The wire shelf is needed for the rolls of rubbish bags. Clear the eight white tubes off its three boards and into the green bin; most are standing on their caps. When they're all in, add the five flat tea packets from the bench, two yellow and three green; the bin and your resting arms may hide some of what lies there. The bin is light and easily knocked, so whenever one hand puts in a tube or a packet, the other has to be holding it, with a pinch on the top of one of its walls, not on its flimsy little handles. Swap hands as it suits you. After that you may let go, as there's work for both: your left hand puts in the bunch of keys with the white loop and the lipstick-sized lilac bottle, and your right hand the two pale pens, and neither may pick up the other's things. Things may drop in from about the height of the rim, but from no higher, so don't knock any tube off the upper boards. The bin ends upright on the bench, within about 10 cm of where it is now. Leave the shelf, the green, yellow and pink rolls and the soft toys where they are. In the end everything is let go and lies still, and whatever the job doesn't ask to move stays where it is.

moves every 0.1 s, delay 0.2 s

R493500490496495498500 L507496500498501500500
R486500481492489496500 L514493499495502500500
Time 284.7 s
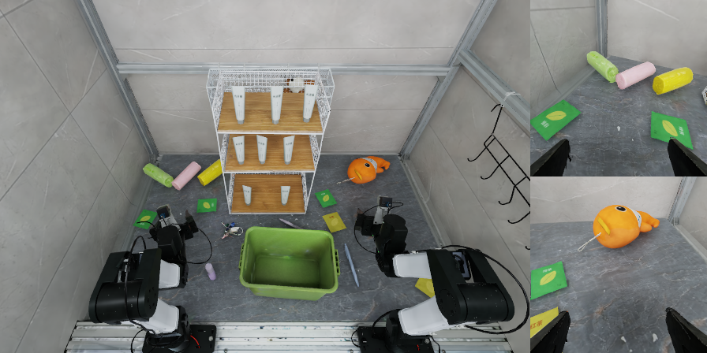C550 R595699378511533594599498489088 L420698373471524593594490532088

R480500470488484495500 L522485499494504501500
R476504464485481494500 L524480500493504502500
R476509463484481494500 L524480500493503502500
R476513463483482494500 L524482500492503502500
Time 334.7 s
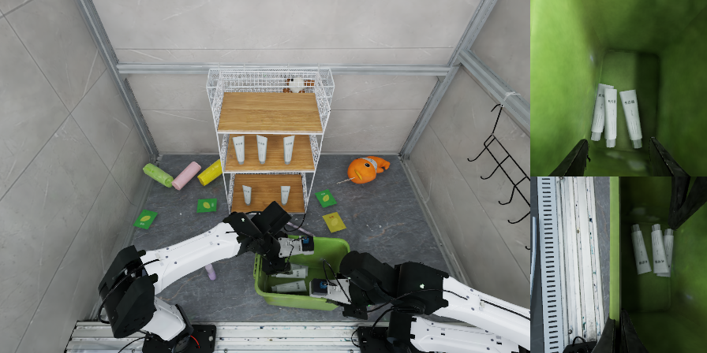C550 R539683299447584512507490599003 L517690325552585498502497400054

L497490502504494496500
L494481504507488493500
L494473508510483489500
L496467515511481486500
L497469521512479485500
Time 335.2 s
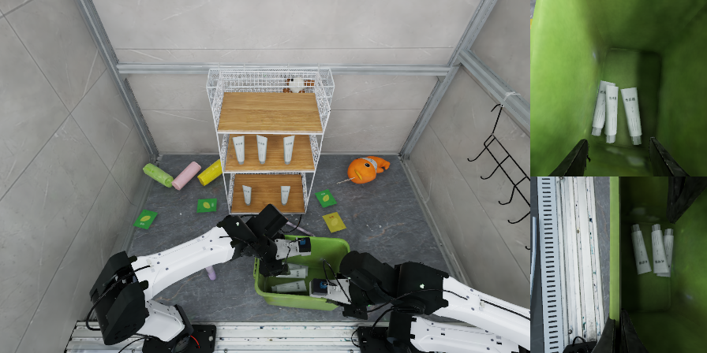C550 R539683299447584512507490599003 L515687325554584504506501400054

L497471524512479485500
L496471527512479485500
L496468529513479484500
L496467532514478483500
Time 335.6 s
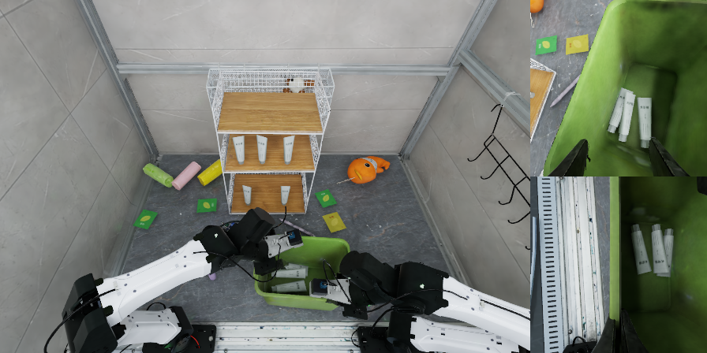C550 R539683299447584512507490599003 L513680328562576522522510403054

L495467534514478483500
L495467537514478482500
L494467539514478482500
L493467541515478481505
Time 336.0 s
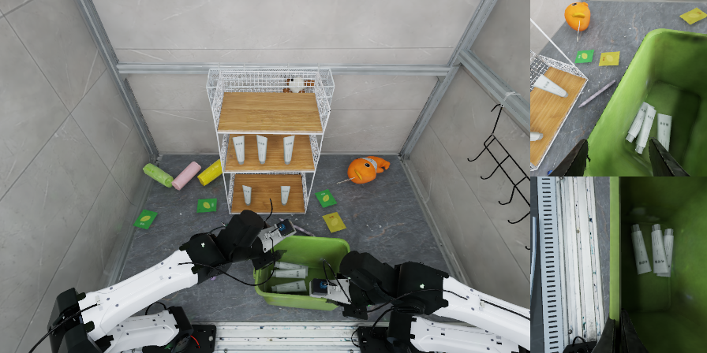C550 R539683299447584512507490599003 L511671335566561544542519411054

L491466542515477481505
L491464542516477481500
L490462541516477480500
L489463541516477480500
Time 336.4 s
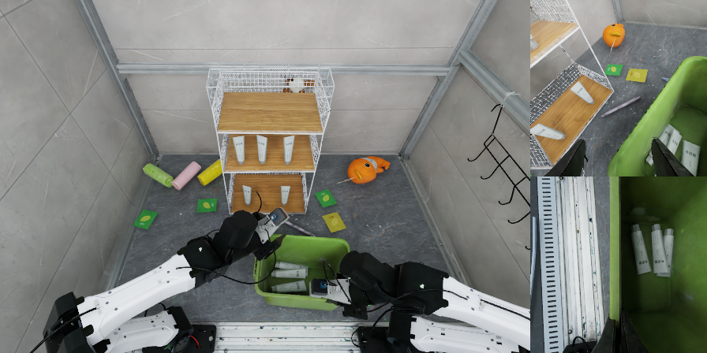C550 R539683299447584512507490599003 L509666345563546563560523423059

L488466541515477480500
L487469540515476481500
L486469539515476481500
L485469538516476480500
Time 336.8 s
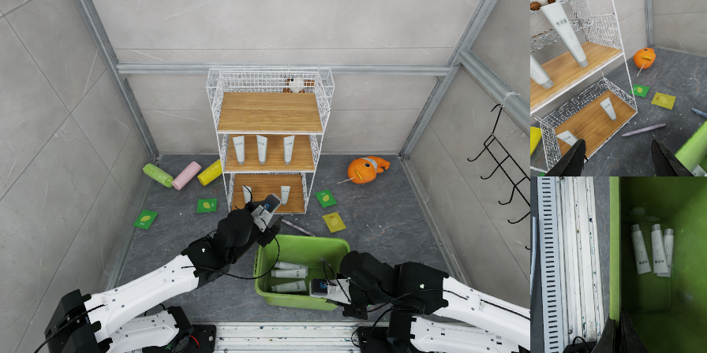C550 R539683299447584512507490599003 L506658355554528579577522440059

L483469538516476480500
L482471538516476480500
L482472537515477481500
L483473535515478481500
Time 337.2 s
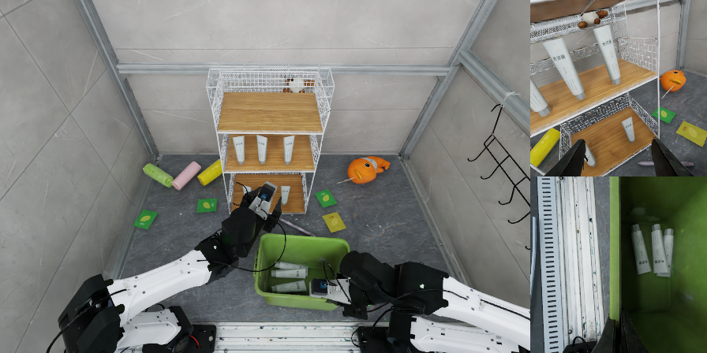C550 R539683299447584512507490599003 L504654364541513590588519457059

L484472531514480482500
L486470527514483483500
L489470518512488486500
L491475516510490489500
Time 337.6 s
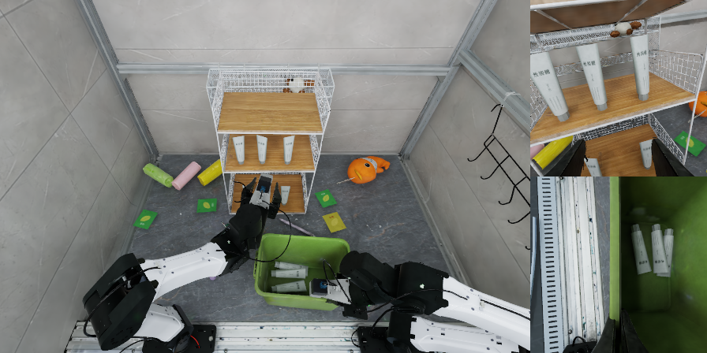C550 R539683299447584512507490599003 L501652374523500597597513477059

L493480515508492491500
L495484516506492493500
L496489516505493494500
L496490515505493495500
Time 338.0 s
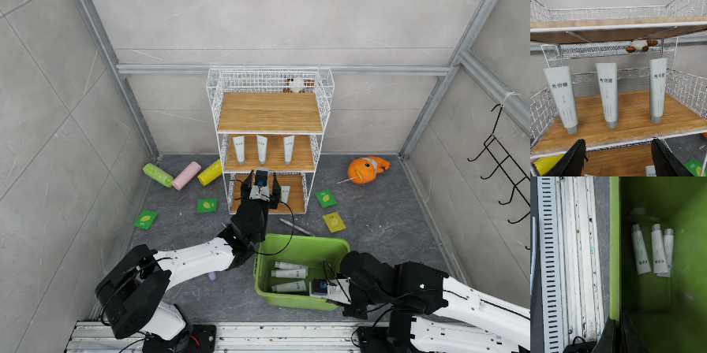C550 R539683299447584512507490599003 L499647379512490599599504488059

L496491515505493495500
L496491515505493495500
L497491512504495496500
L497491509503497497500
